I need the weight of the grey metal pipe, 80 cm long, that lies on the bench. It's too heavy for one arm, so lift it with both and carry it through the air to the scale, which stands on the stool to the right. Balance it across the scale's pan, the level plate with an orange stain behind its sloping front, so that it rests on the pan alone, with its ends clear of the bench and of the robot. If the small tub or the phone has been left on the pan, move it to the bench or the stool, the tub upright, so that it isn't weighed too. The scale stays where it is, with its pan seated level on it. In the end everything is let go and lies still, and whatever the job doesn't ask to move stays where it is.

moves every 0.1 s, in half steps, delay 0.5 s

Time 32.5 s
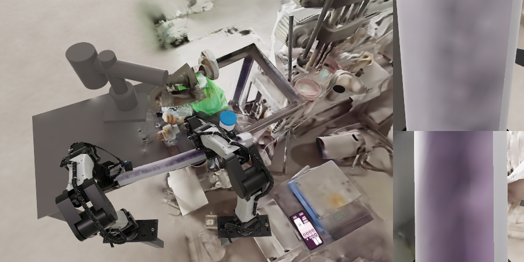C559 R523732368535590526534514407056 L417731329525597506532497405054

hold
hold
hold
R502504498
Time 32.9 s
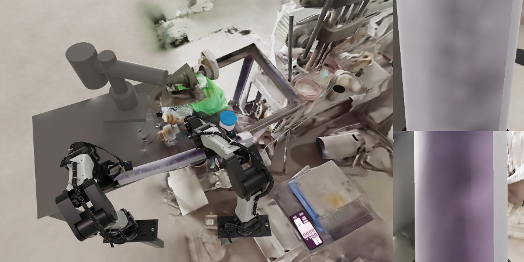C559 R523731369535590527534515407056 L417731330525597507532499405054

R502504498
R502504498
R502504498
R518492485498504498490 L512490500500504500490
R534480470498508498490 L522478501500508500490
R556472457498512498490 L541470504500512500490
R576466443498516500490 L556460505500516500490
R576472440498516502490 L557456501498514502490
R576482443496514503490 L561458499496514503490
R575494452496510503490 L562464496495510505490
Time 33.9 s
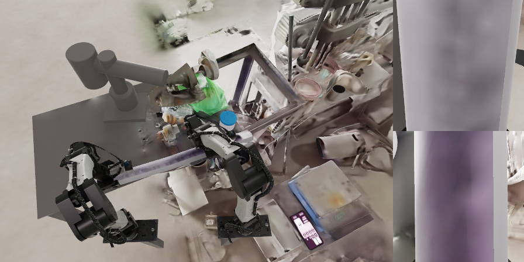C559 R524731369536589527534515407056 L417731331525597507532499405054

R580500455496510503490 L566468498495510507490
R557504465496506503490 L548472495495506507490
R556506471499504504490 L548474495497504507490
R559510479499504504490 L552476498499504508490
